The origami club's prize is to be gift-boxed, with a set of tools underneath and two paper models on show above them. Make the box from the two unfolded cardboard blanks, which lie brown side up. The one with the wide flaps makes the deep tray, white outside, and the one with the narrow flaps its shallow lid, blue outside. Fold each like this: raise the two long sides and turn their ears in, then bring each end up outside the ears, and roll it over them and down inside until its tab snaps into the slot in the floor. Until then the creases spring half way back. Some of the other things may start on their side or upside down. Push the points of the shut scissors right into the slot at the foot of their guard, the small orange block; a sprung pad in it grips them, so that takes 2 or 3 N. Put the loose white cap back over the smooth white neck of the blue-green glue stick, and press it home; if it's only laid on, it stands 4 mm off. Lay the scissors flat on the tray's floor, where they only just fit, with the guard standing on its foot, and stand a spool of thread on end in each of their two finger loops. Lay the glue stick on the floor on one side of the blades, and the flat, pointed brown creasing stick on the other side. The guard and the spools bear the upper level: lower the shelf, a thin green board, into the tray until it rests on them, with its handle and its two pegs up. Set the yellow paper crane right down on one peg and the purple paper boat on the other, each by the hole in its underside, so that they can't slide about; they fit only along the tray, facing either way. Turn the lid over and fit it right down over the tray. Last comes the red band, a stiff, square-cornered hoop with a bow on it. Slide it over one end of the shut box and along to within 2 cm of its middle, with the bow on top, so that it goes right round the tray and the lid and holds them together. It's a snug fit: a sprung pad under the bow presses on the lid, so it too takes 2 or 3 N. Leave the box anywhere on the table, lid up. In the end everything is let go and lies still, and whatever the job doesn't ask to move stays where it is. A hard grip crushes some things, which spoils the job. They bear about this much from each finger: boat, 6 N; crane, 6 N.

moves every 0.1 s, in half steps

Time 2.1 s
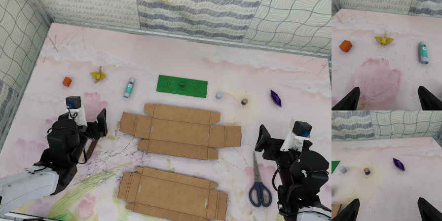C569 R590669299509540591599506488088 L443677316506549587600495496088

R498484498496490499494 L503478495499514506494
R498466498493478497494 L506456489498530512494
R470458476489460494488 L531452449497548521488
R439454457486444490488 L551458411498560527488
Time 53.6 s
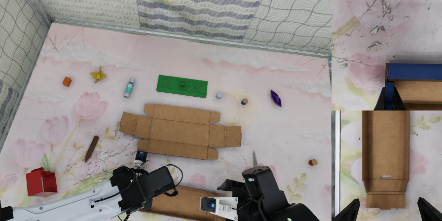C569 R543677243457590505514501599087 L482687252495600502599506485009

R501502496
R501502496
R501502496
R501502496
R501502496
R497516494496502488500
R493526493495504481500
R493534493496504474500
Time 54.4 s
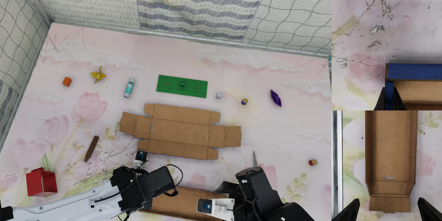C569 R542679241460592501513504599087 L482687251495600502599505485009

R501526504501506478500
R506522513505508481500
R507518517506508483500
R502520516506506483500
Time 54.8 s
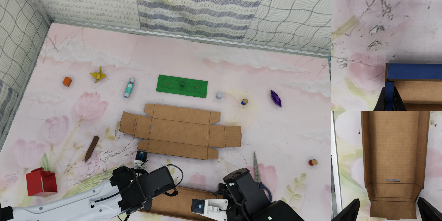C569 R541683240468595500515505599087 L482687251495600502599505485009

R500520514506504483500
R498518516506502485500
R500516514506502485500
R500508516506502489500
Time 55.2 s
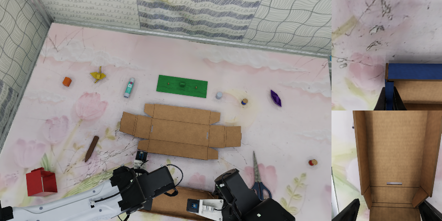C569 R541686239474597499515505599087 L482687251495600502599505485009

R501500518507502495500
R501496518508502497500
R500496516508502497500
R500498516508502497500
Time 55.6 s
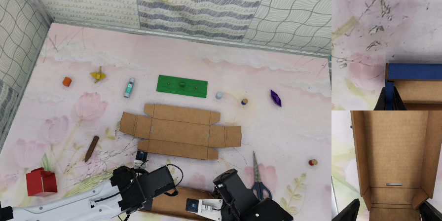C569 R541686240475597499516505599087 L482687252495600502599505485009

R502498516508502497500
R500498514508500497500
R500498510
R501498506
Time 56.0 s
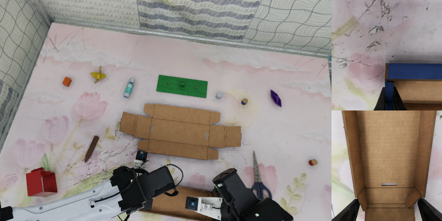C569 R541686242477597502516501599087 L482687252495600502599505485009

hold
hold
hold
R500500498498500500495
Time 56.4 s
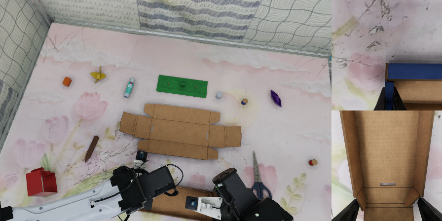C569 R541686242477597503516501599086 L482687252495600502599505485009

R500500498498500500495
R500500498498500500494
R500500498498500500494
R500500498498500500494
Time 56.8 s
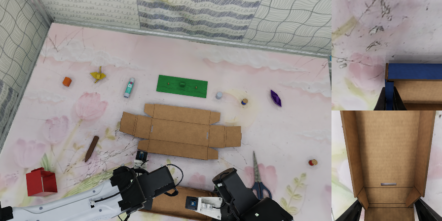C569 R541686242477597503516501599078 L482687252495600502599505485009

R498500498498500502494
R498500500500500502494
R498500498500500502494
R498500498500498502494
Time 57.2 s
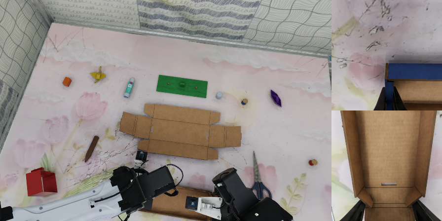C569 R541686242477597503516501599069 L482687252495600502599505485009

R498500500500500502494
R498500500500500502494
R498500498500500502494
R498500498500500502494
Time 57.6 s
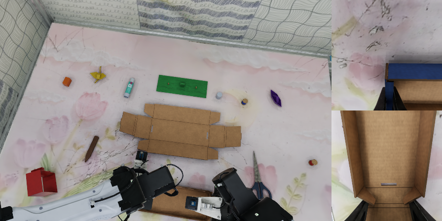C569 R541686242477597503516501599060 L482687252495600502599505485009

R498500498500500502494
R500500498500500500494
R500500498500500500494
R500500498500500500494
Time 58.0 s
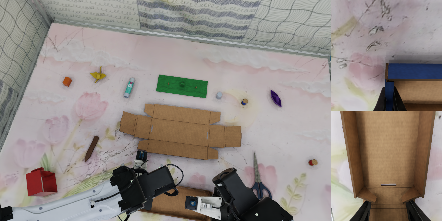C569 R541686242477597503516501599052 L482687252495600502599505485009

R500500498500500500494
R502500498500500500494
R502500498500500500494
R502500498498500500494
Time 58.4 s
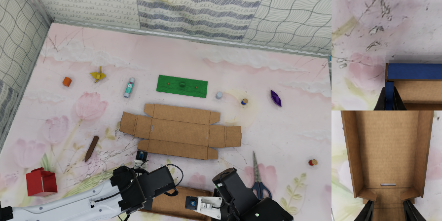C569 R541686242476597503516501599043 L482687252495600502599505485009

R502502498498500500494
R502502498498500498494
R502502498498500498494
R502502498498500498494
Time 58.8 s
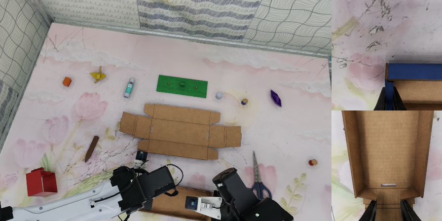C569 R541686242476597503516501599034 L482687252495600502599505485009

R502502498498500498494
R502502498498500498494
R502502498500500498494
hold
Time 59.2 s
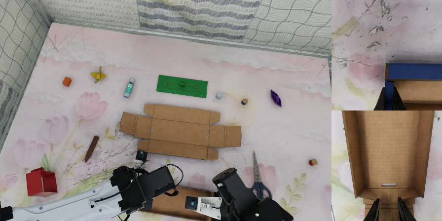C569 R541686242476597503516501599026 L482687252495600502599505485009

hold
hold
hold
R514484498498504500500
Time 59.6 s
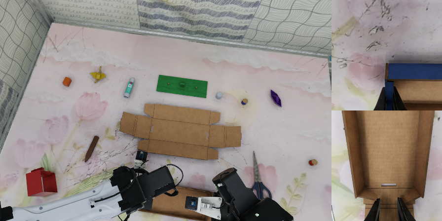C569 R541686242476597503516501599025 L482687252495600502599505485009

R524468496498508500500
R530462496497532507500
R528462500498552510500
R526474498496572515500
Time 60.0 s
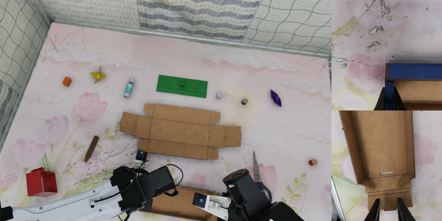C569 R544681242475597507531502595025 L482687252495600502599505485009

R527490492490582516500
R527498490487588518500
R523498494489592520500
R522496499491596520500
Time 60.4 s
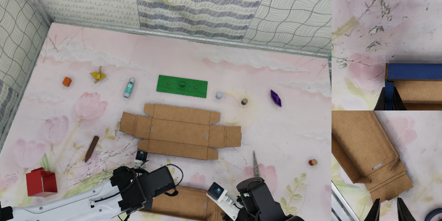C569 R548681240473595512563508577025 L482687252495600502599505485009

R522496501491596520500
R525496506493598519500
R529498508493600517500
R529500508494600517500
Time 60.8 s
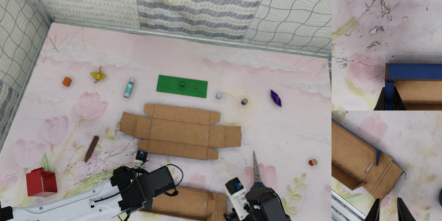C569 R551680238471594520589519541025 L482687252495600502599505485009

R532500509494598515500
R532510509494588513500
R530516510496580511500
R524528511499556506500
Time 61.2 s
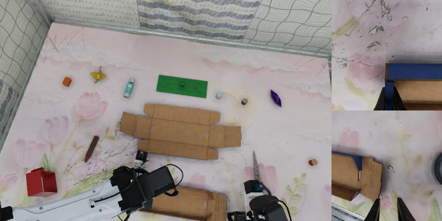C569 R554682237475593527596527497025 L482687252495600502599505485009

R515532518505538503500
R508526523508520501500
R504518528512512500500
R503504530514508500500
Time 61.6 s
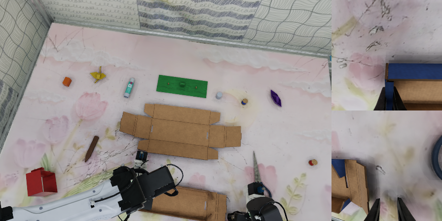C569 R555688236477594526595528486025 L482687252495600502599505485009

R502498528514506500500
R504494526514506498500
R505496521512504496500
R507496519510504497500
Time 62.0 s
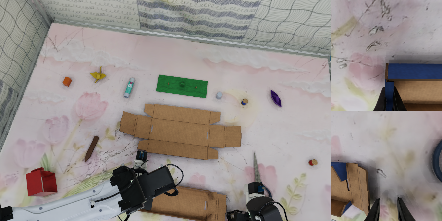C569 R555688238476593529595529485025 L482687252495600502599505485009

R507496519510504497500
R504496516508502497500
R504498512506502499500
R503500506
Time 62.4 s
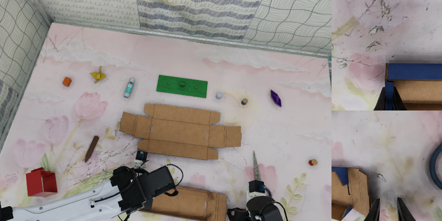C569 R555687239478592532595528485025 L482687252495600502599505485009

hold
hold
hold
R484496502501500508500
R466496505503500518500
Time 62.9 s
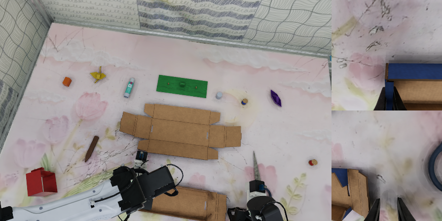C569 R555687240477592533594529484025 L482687252495600502599505485009

R455492507504498528500
R446490506505498536500
R444480506507498545500
R442472507508496555500
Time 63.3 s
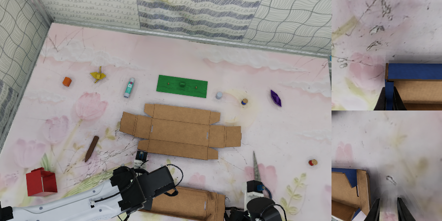C569 R551688241466587535590541484025 L482687251495600502599505485009

R439462509509494559500
R434458508509492561500
R432462506508490551500
R436468504507490544500
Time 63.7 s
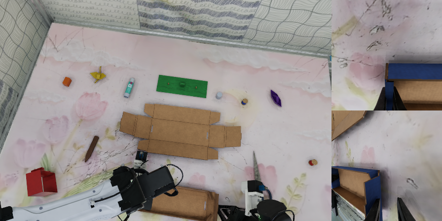C569 R545684242448575540577562485025 L482687252495600502599505485009

R442470505505492534500
R454474505504492526500
R458478504503492520500
R464484501502494516500
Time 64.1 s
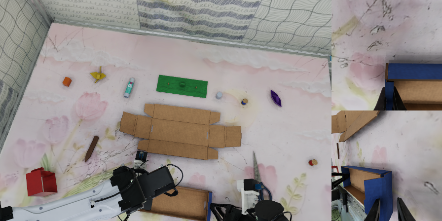C569 R540682243441570541571569486025 L482687252495600502599506485009

R464488501502494512500
R466492501501496510500
R470494504501498508500
R476494504503498506500
